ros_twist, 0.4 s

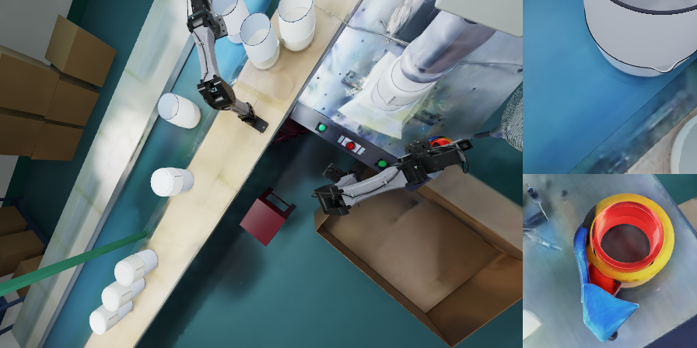R 244 -451 168, 55 -30 -78, -49 -87 -1, 80. L 241 579 242, 31 49 -82, 75 -65 -10, 45. Camera -49 -142 968, -18 22 -96, 55 -79 -28

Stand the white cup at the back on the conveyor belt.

right_twist: {linear: {x: 0.000, y: 0.000, z: 0.000}, angular: {x: 0.00, y: 0.00, z: 0.00}}
right_gripper: {position: 0.081}
left_twist: {linear: {x: 0.077, y: -0.126, z: 0.002}, angular: {x: 0.01, y: -0.01, z: -0.43}}
left_gripper: {position: 0.046}
